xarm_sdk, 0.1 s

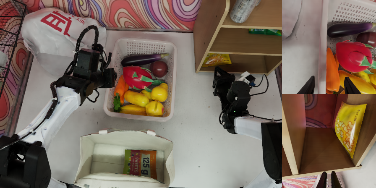R 485 -245 111, 96 13 -25, -23 -14 -96, 6. L 426 174 141, 55 -27 -79, -8 -96 27, 44. Camera 32 44 905, 39 1 -92, 4 -100 1
right.set_servo_cartesian([484.5, -245.5, 111.0, -104.4, -5.8, -80.8])
right.set_gripper_position(54)
left.set_servo_cartesian([425.6, 174.0, 141.4, 161.0, -33.4, 6.1])
left.set_gripper_position(416)

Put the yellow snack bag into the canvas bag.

right.set_servo_cartesian([502.4, -267.3, 102.9, -102.9, -2.4, -87.8])
right.set_gripper_position(48)
left.set_servo_cartesian([425.8, 173.8, 141.5, 161.0, -33.5, 6.1])
left.set_gripper_position(428)
